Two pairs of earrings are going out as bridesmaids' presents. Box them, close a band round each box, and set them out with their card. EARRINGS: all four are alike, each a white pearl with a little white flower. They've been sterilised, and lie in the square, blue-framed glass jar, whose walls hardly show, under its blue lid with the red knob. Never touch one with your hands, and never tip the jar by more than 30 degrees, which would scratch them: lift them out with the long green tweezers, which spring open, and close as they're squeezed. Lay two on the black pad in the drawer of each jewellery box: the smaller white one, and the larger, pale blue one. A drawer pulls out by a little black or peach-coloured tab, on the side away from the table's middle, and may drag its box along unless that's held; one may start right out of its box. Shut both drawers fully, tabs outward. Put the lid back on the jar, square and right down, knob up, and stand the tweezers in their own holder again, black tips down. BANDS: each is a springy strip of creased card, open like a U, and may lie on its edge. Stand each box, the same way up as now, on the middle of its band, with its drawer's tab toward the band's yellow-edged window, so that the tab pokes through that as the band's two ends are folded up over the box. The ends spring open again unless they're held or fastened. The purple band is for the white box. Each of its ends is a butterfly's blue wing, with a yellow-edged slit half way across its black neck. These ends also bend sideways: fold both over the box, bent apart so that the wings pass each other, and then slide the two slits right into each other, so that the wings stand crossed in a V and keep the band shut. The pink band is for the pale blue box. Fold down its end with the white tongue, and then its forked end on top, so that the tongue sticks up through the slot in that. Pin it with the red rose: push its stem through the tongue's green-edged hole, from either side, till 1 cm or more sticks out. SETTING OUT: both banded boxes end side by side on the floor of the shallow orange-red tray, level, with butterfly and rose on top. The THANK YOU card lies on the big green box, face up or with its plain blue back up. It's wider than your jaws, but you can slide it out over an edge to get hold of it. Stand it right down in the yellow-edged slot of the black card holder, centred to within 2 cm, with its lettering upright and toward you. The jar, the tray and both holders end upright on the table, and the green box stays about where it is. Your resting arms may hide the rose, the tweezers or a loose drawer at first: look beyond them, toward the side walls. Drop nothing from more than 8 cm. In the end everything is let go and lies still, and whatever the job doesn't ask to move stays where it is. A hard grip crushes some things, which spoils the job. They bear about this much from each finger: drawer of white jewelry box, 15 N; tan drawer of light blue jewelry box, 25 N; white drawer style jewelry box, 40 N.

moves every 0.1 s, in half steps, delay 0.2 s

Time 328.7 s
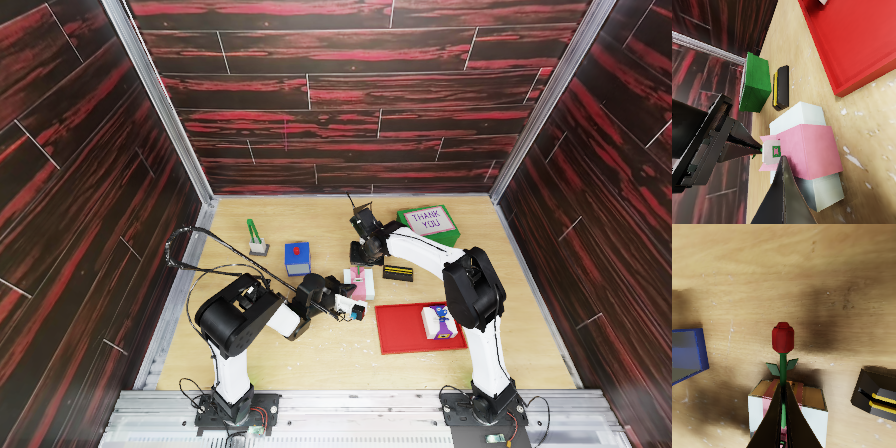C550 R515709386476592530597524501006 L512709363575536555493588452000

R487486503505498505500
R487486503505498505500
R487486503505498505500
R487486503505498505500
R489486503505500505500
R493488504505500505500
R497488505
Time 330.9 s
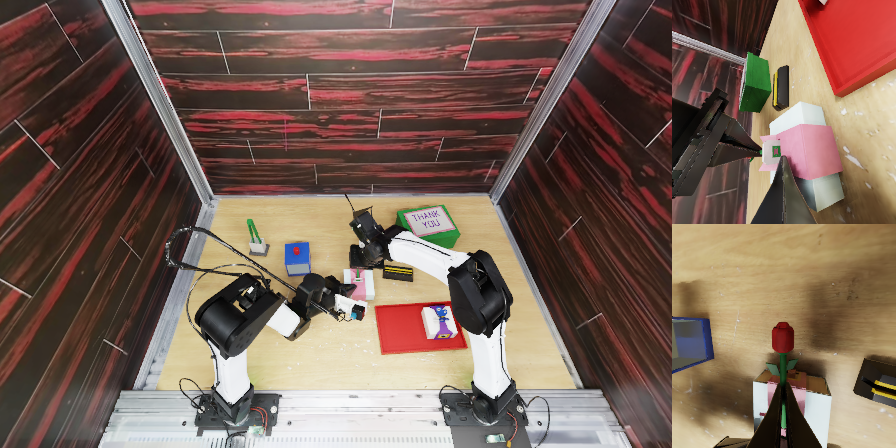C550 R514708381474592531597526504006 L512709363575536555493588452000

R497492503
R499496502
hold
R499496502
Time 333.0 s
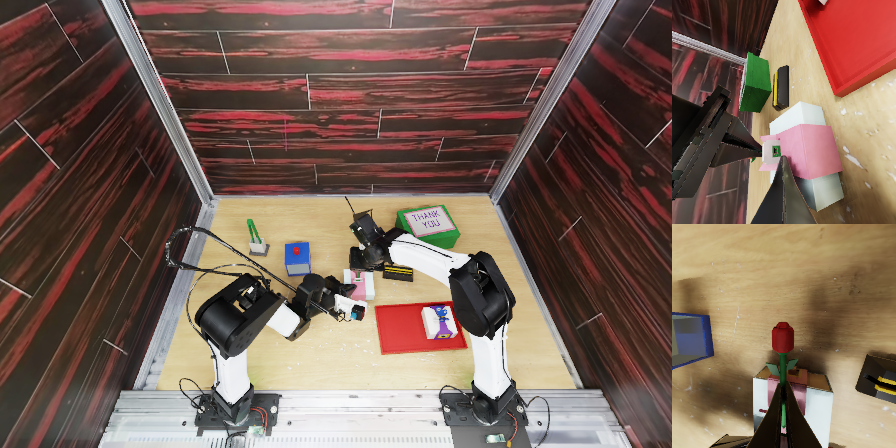C550 R514708380474592531597526504005 L512708363575536556493588452000

R498488501 L465606460464500528500
R496490499503500503500 L466606458464500528500
R498492493 L464610457463500530500
R499492489 L463614453461500531500
R498494485 L461618453460500533500
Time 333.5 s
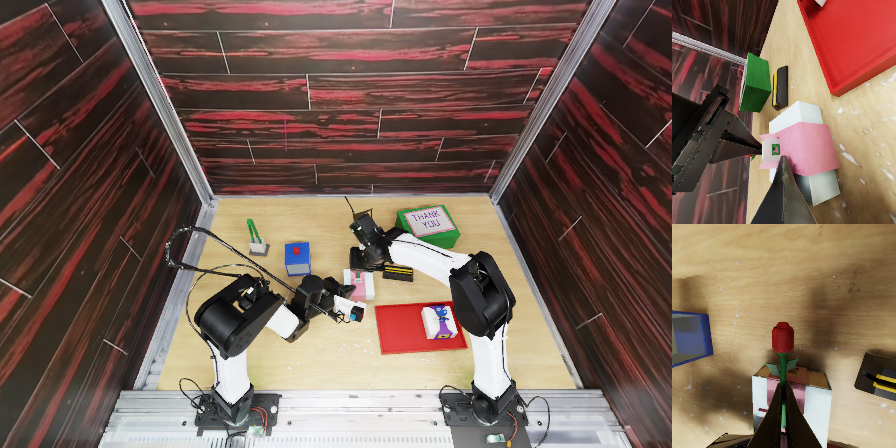C550 R514708379474591531596526504006 L512709363575536556493588452000

R499498481 L459622450458500533500
R500498477 L457626450458498534500
R501498473 L456630447455498536500
R501498473 L454634447455498538500
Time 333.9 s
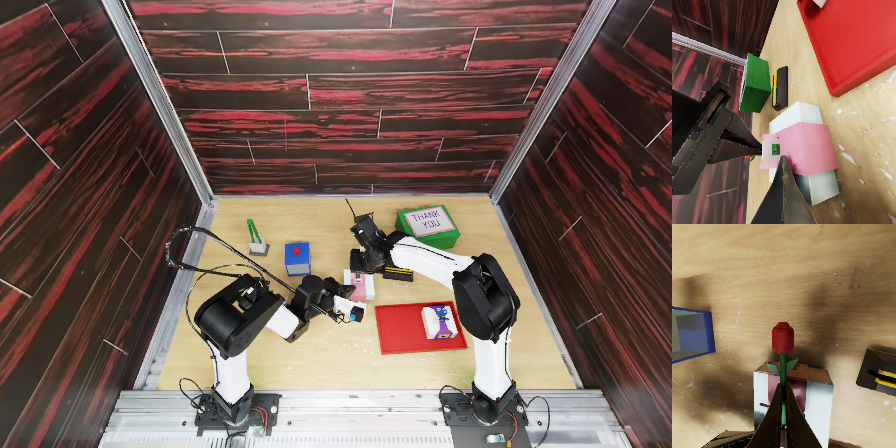C550 R514708378473591533596527504005 L512709362575536555493588452000

R501498473 L451638444453498537500
R501498473 L449640443453498539500
R502500476494500498500 L449644441450498541500
R501502480492500498500 L468598465466498528500
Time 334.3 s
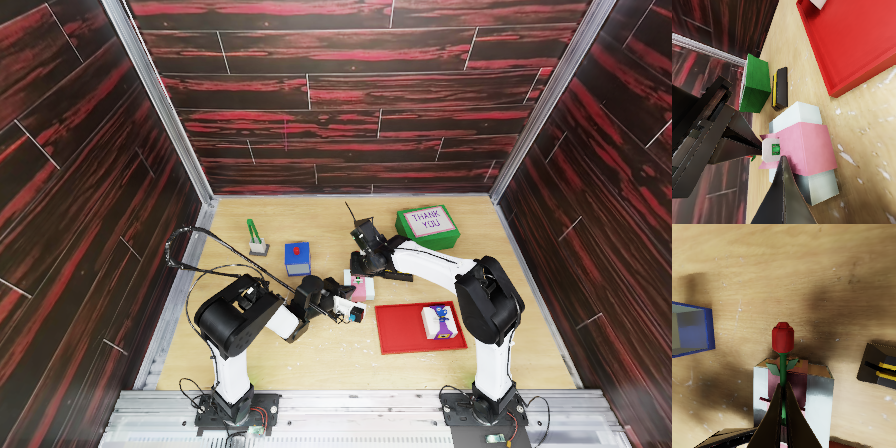C550 R514708376473590535596527504006 L512709362576535555493588452000

R501504480492498498500 L487552488481498516500
R501504480492498498500 L496522499492498508500
R501504480492498498500 L505492512502500501500
R501504480492498498500 L506496510
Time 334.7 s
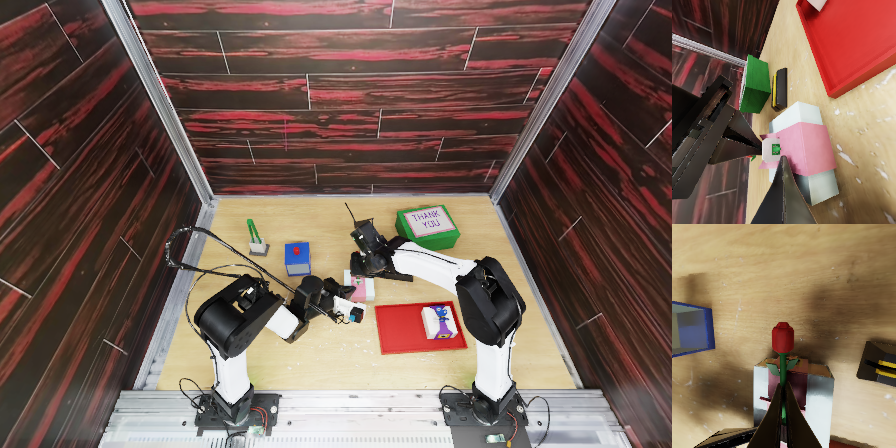C550 R514708376473590535596527504005 L512709362576536555493588452000

R501504480492498498500 L506498510
R501504482492498498500 L504498509
R501504482492498498500 L504498509
R500504484494498498500 L504498509
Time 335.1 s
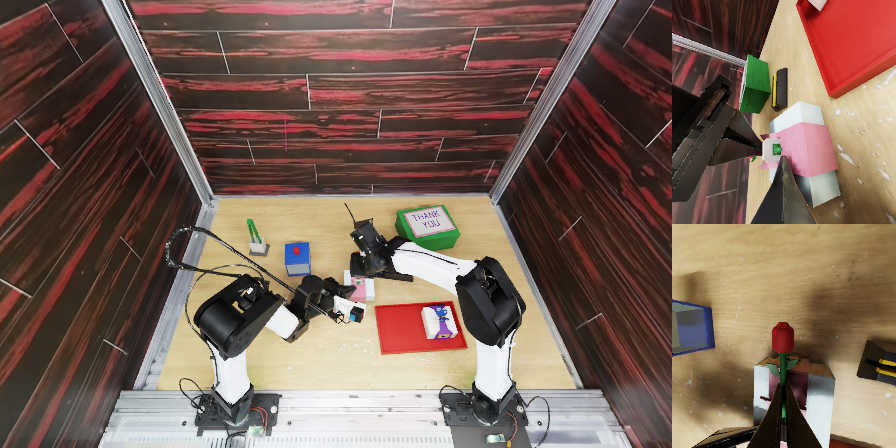C550 R514708376474590535596527504005 L512709362576536555493588452000

R502504486 L504498509
R501504488 L504498509
R501502488 L502498507
R501502490 L501498504
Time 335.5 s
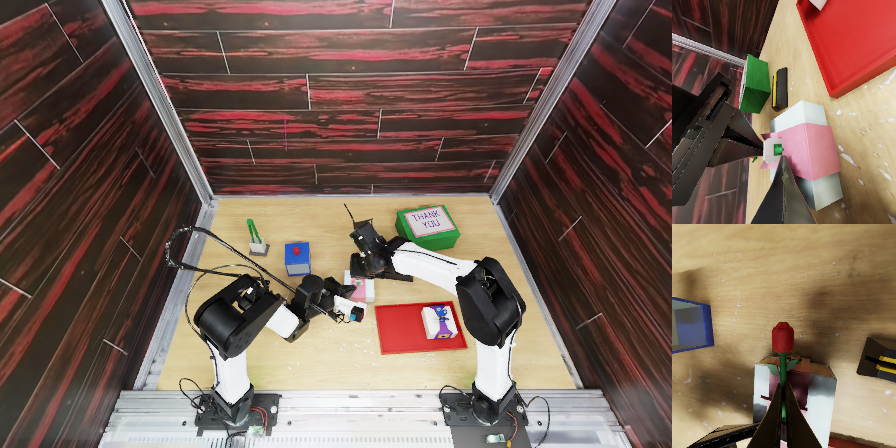C550 R514708375474590534596526504006 L512709363575536555493587452000

R501502490 L501498504
R501502490
R501502490
R501502490
R500502492
R502502492
R501502496
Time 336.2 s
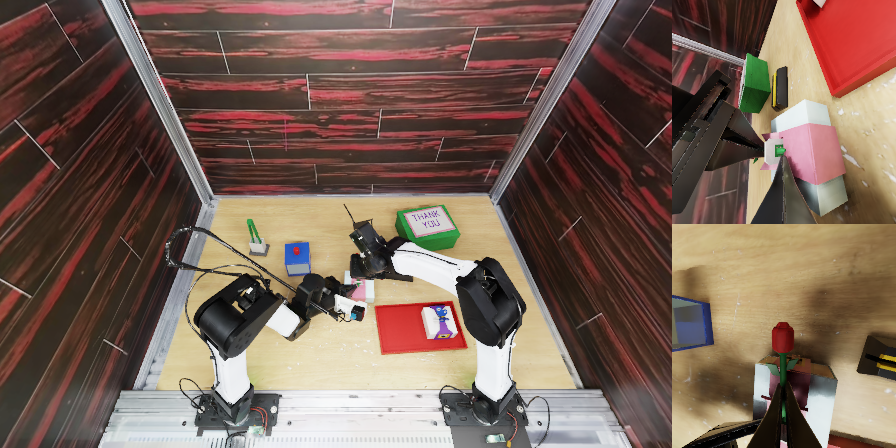C550 R514708374474591533596526504005 L512709363575537555492587452000

hold
hold
R500500500
R500498500
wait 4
L479560476481498516500
L457622450461498531500
R501498498 L455628445458498533500
R500500494 L451632442458498534500
R499500489 L448636437455498536500
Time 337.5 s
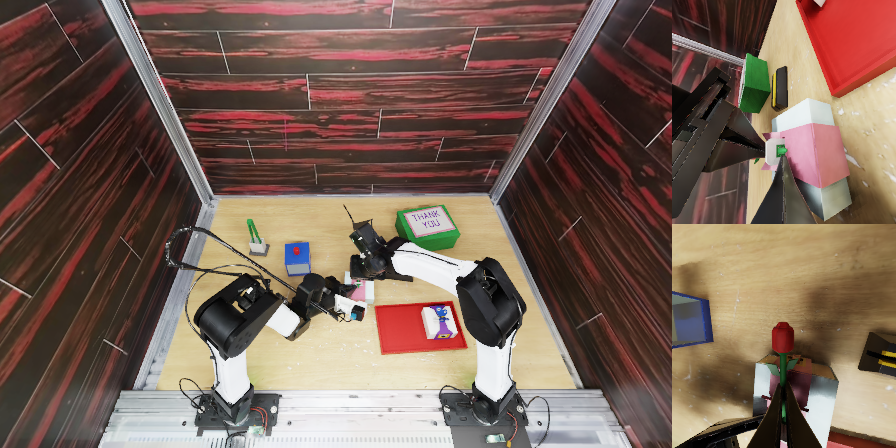C550 R514708373474591532596526504005 L512709363575536555492588452000

R500500485 L445644432451500539500
R501500482 L440652429448500542500
R500502477 L437660424445498544500
R499502479 L459606452463498530500
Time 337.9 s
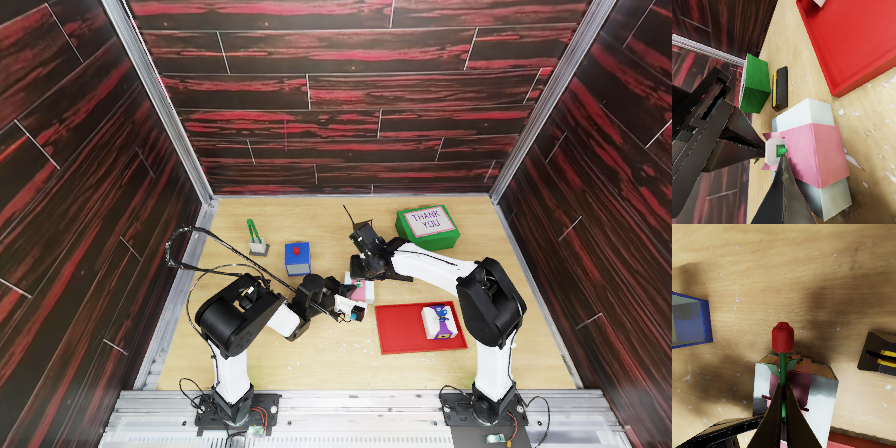C550 R515708373474591533596526503005 L513709363575536555492588453000

R499502481 L479552478479498515500
R499502481 L490522489490498508500
R499502481 L499492502500500500500
R498502483
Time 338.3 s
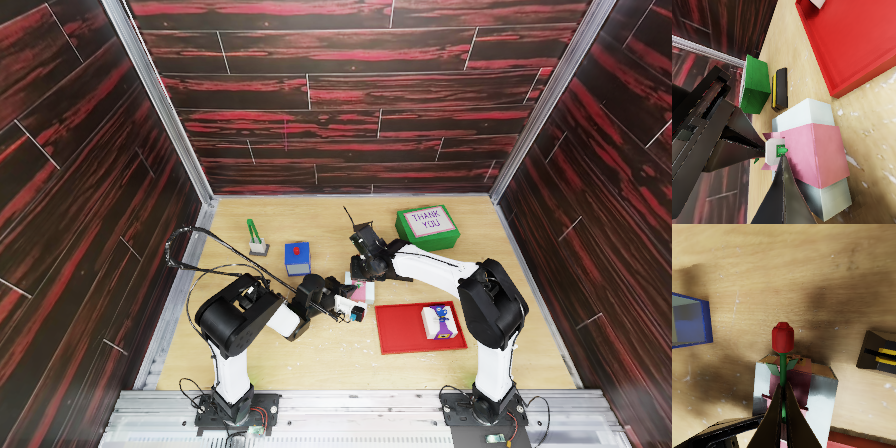C550 R515708373474590534596526503006 L513709363576536554492588453000

R496502484 L497500503
R493504486 L495500503
R493504488 L495500503
R492502490 L495500505
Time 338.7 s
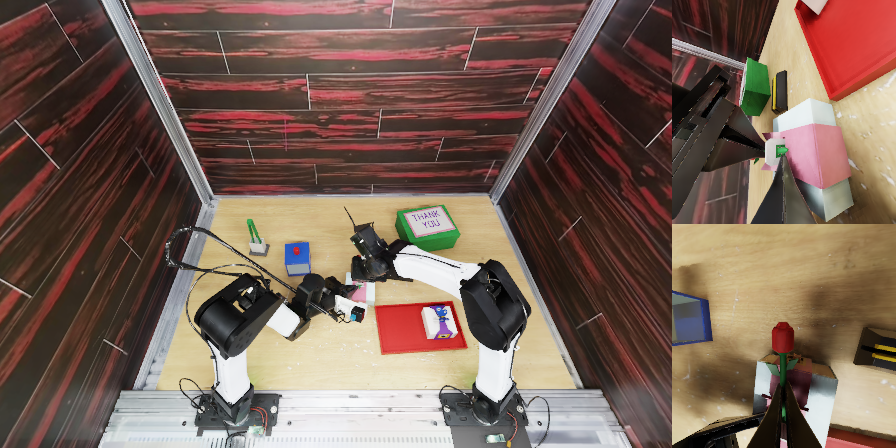C550 R515708372475590534597526503005 L513708362577536553492588453000

R492504490 L495500505
R492502490 L495500505
R492504490 L495500505
R492504490 L495500505
R492504490 L495500505
R492504490 L495500505
R492504492 L495502505
R492504492 L495502505
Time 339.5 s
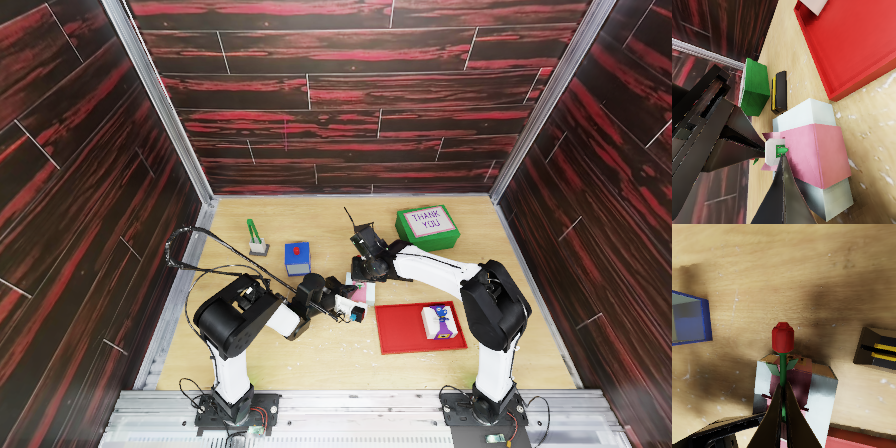C550 R515708372475590534597526503005 L513708362577537553491587452000

R494504492 L495500505
R494504492 L495500505
R494504492 L495500505
R494504492 L495502505
R494504492 L497502505
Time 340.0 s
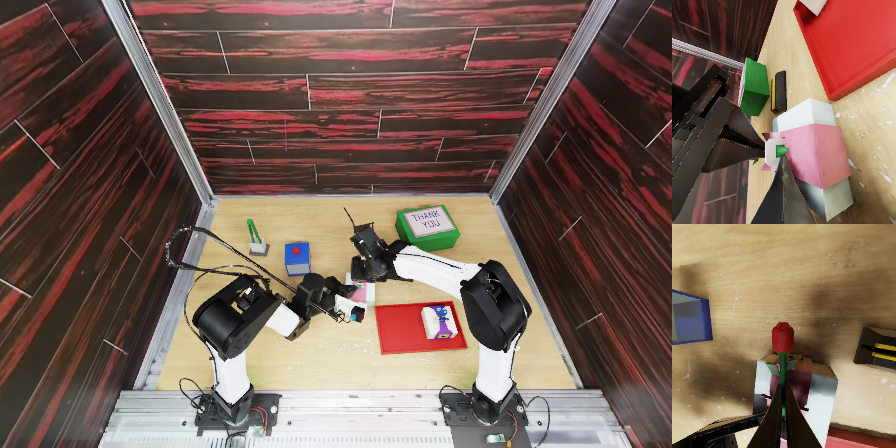C550 R515708372475590534597526503005 L513708362577537552491587452000

R494504492 L497502505
R494504492 L497500505
R494504492 L497500505
R494504492 L497500505
R493502494 L497500505
R495502495 L497500505
R495504495 L497500505
R495502495 L497500505
R495502495 L497500505
R495502495 L497500505
R497500497 L497500505
R500500500500500500500 L497500505
L497500505
L497500505
L497500503
L497500503
L497500503
L497500503
L497500503
L497500503
L497500503
L497500503
L497500503
L497500503
L497500503
L476552488484494512500
L454604471468492527500
R501504488494498500500 L452606471468492527500
R505508474486498498500 L449608472468490529500
R499500479487498501500 L447612474467488531500
R496492482489498501500 L443614475467488531500
R497492481487498501500 L444612475467488531500
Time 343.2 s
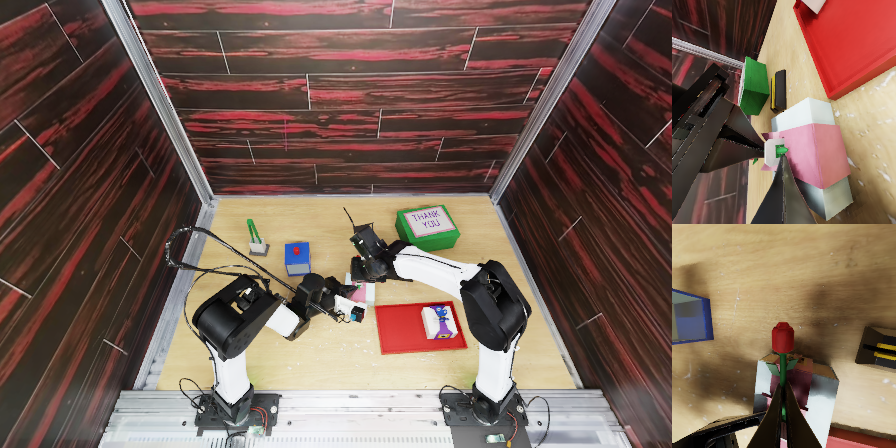C550 R515707372474590534596526503005 L513708362576537553491587452000

R495492478485498502500 L444612475467488531500
R496492474485496502500 L456590486474488526500
R497494472483496502500 L466566497482488520500
R496494474485496502500 L473548499486492515500
R496494474485496502500 L484532500491494510500
R499498479487498501500 L492516500495498505500
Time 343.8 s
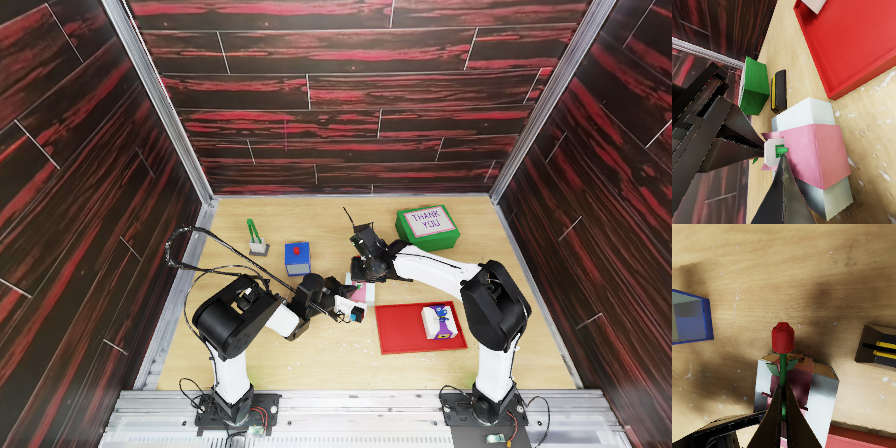C550 R515707372475591534596526502005 L513708362576537553491587452000

R501504482492498500500 L501498502500500500500
R501504482492498500500
R501504482490498499500
R500504484492498500500
R501504482492498500500
R501504482492498500500
R500502484492498500500
R501504482490498499500
R501504482492498500500
R501504482492498500500
R501504482490498499500
R501504482492498500500
R501504482492498500500
R501504482492498500500
R501504482492498500500
R501504482490498499500
R501504482492498500500
R501504482492498500500
R500500492496498499500 L500500500
R502498501500500500500 L498502499
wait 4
R500502492498500499500 L486528498492496508500
R502506486494498498500 L474552497486492515500
R502508478492496498500 L469556498485490517500
R502512469488496497500 L467558502485488519500
R502514459486494496500 L464562503485486519500
R504518452485494496500 L460564504484484521500
R505518450483494495500 L460564504484484521500
R505518450481494495500 L460564504484484521500
R503518447481492493500 L460564504484484521500
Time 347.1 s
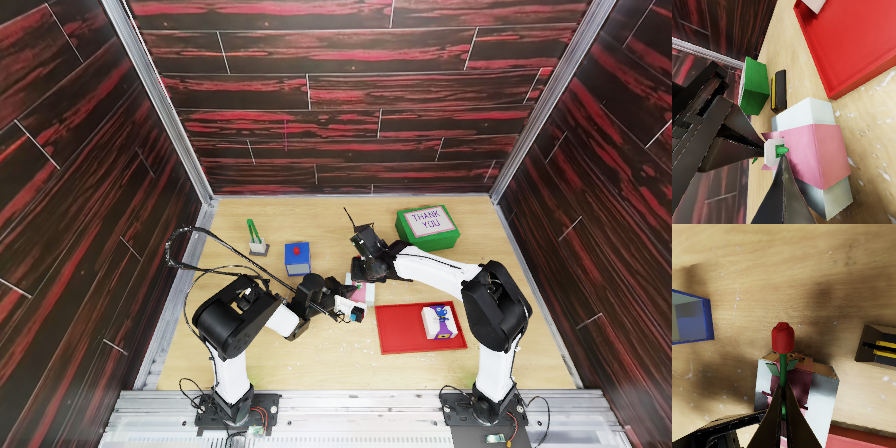C550 R515707372474590535596527502005 L513708362576537553491587452000

R504520445481492493500 L460564504484484521500
R503514455485494494500 L470548503488488515500
R502508468489496495500 L481530501491492510500
R501504480495498497500 L492514500497496505500
R501498490499500498500 L500498500500500500500
R501498490
R501500490
R501498490
R501500490
R501498490
R501500490
R501500490
R501500490
R501500490
R501500490
R501500490
R501500490
R501500490
R502498494498500499490 L500500500500500500490
R500498500
R502512501497500497514 L500502500
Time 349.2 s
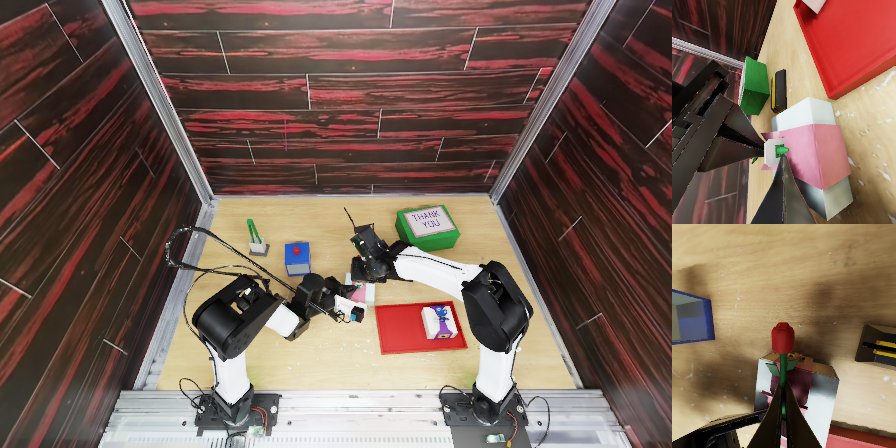C550 R515707372474590535596527502005 L513708362576537553491587452000

R502524499495500497510
R502524499495498495508 L499512498498500501500
R507530498494494492500 L499520496495502503500
R522512495494498490500 L499520496
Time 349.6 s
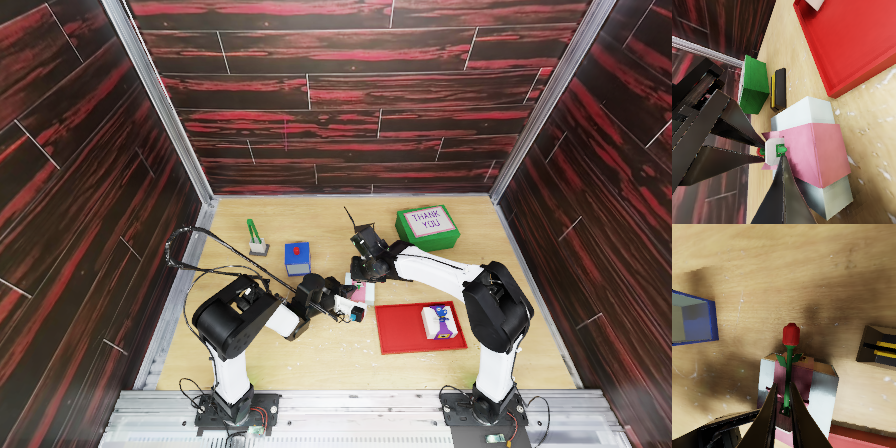C550 R514706372473590535596528502015 L512709362575537554491587452000

R537492493494500490500 L502520494
R544480507501506488500 L503522488496506501500
R545472518503508488500 L511520480494512498500
R539458533510508492500 L499510465490514499500
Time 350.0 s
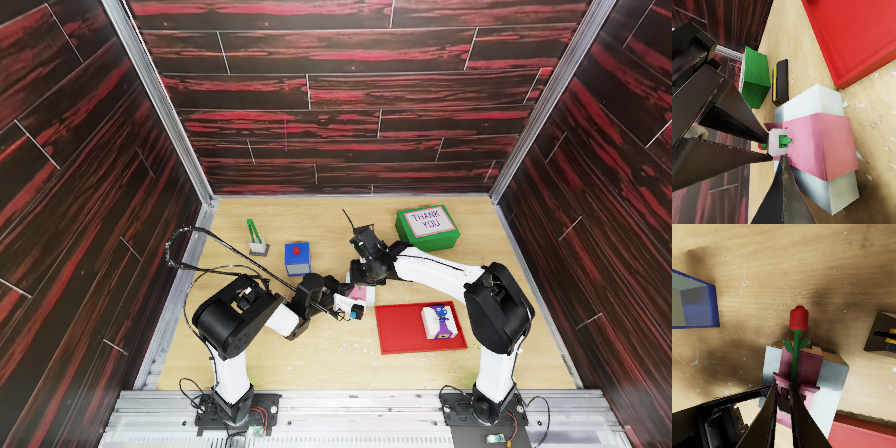C550 R515706364472593525596528505015 L510710365570539560492588452000

R531442541512508495500 L484504450487516501500
R529428549516510496500 L471484439489518503500
R528418559520512495500 L468462432493520502500
R529436563522512495500 L475446429494524500500
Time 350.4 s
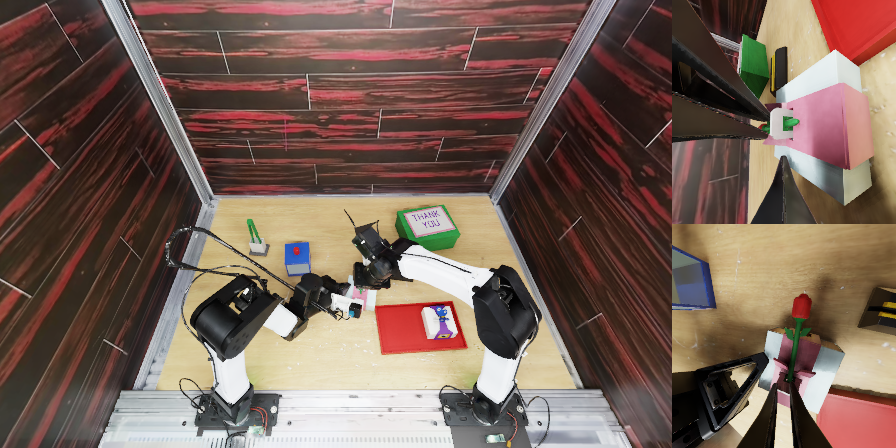C550 R515701361471594519596528505015 L505709364567541561492587451000

R530456566522514493500 L478448426492526498500
R525472571526516494500 L493484432485526500500
R514472580532518496500 L508516438481528501500
R511472584534518496500 L530518448485530496500
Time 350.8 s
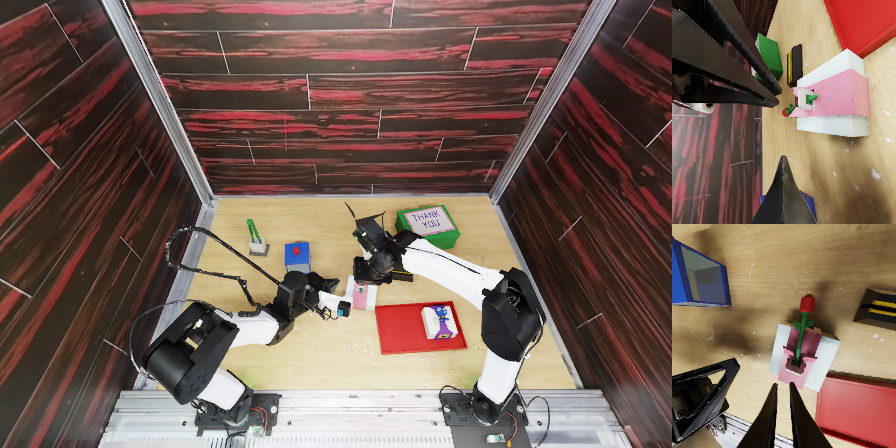C550 R515696360471594518596529505015 L498695361566538565493589455000

R512472582534518496500 L544494458491528487500
R516472583534518496500 L543486462495528486500
R519472586532518496500 L543486462495528486500
R519472584532518496500 L540486465495526486500
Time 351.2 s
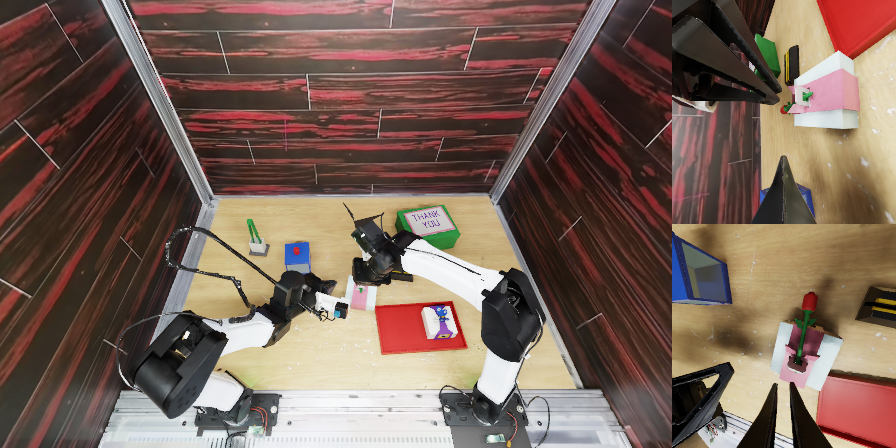C550 R514696359470594518595529506015 L497697360566540563492588453000

R521472584532518496500 L540488465495526486500
R521474584532518496500 L540486465495526486500
R521474584532518496500 L540488465495526486500
R521474584532518496500 L540486465497528487500
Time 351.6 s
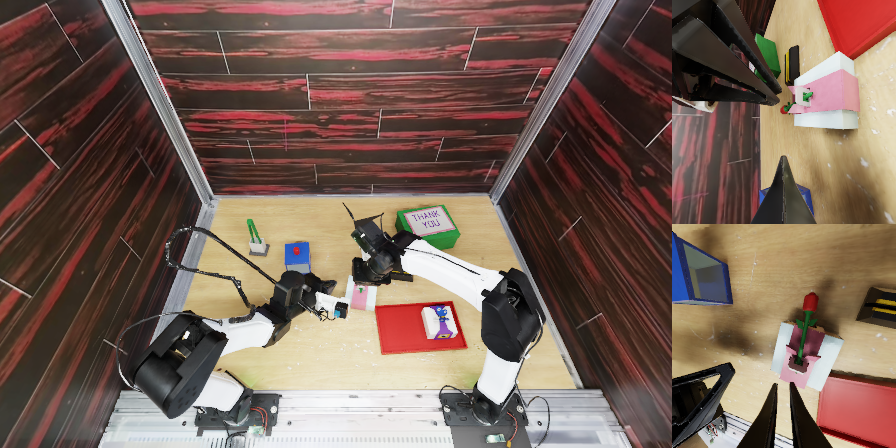C550 R514696360470594519595529506015 L497697360566540563492588453000

R521474584532518496500 L540486465497528487500
R521474584532518496500 L540486465497528487500
R518474575528516497500 L540488465497528487500
R519480563524514496500 L540488465497526487500
R517492544516512494500 L540488465497526487500
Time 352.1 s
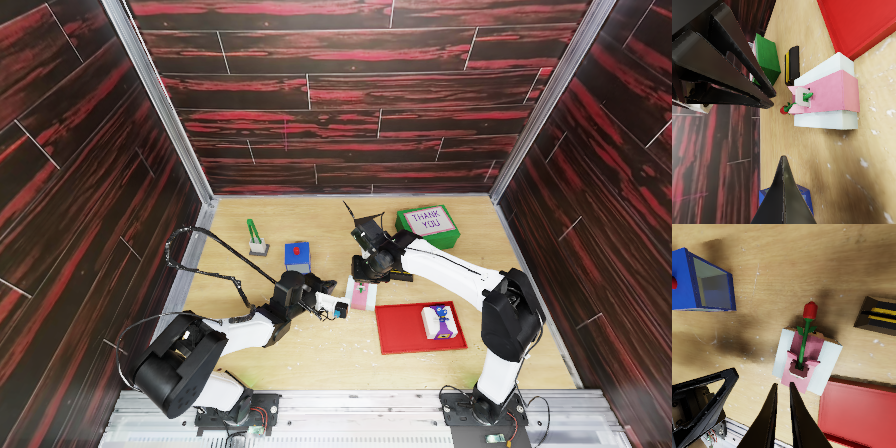C550 R514693365469592526595530505015 L497697360566540563492588453000

R517500531512508493500 L538488465497526489500
R516500527510508492500 L538490465497526489500
R514500526510508492500 L538490465495526488500
R516500527510508492500 L538490465495526488500
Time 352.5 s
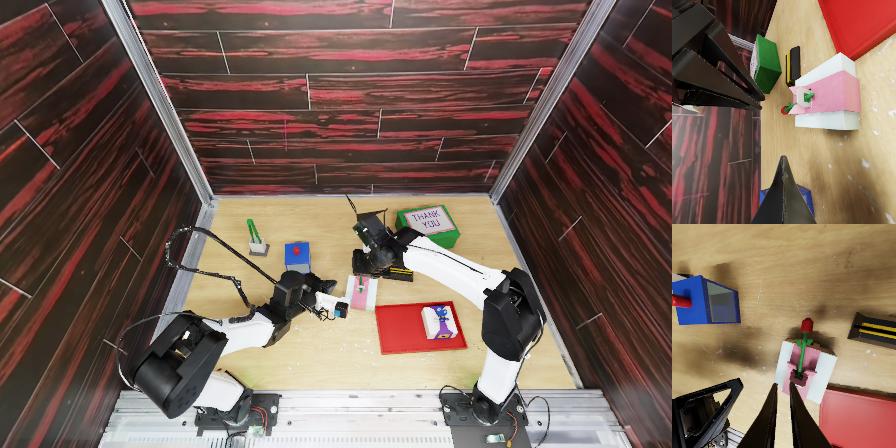C550 R514692366470591528595530505015 L497696361567540563492588453000

R514502524510508492500 L538490465497526489500
R514502524510508494500 L538490465497526489500
R514502524510508494500 L538490465495526488500
R514502524508508494500 L538490465495526488500
R515502522508508494500 L538490465495526488500
